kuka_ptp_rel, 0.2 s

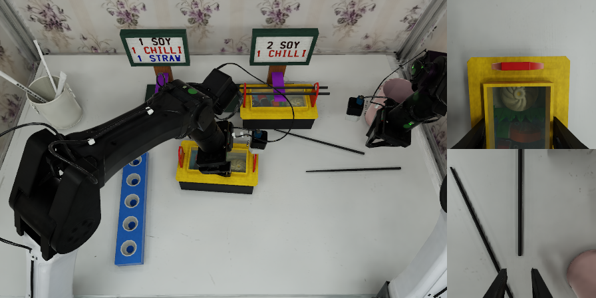R joints -16 120 97 -67 -14 -87, 398 -369 72, 8 25 -97, 95 -31 0, 24. L joints -37 124 101 -55 18 56, 342 -16 72, -2 -36 -93, -100 8 -1, 66. Camera 8 -9 717, 49 0 -87, 0 -100 0

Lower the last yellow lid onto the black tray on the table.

R: GRIP(24.3)
L: GRIP(59.5)
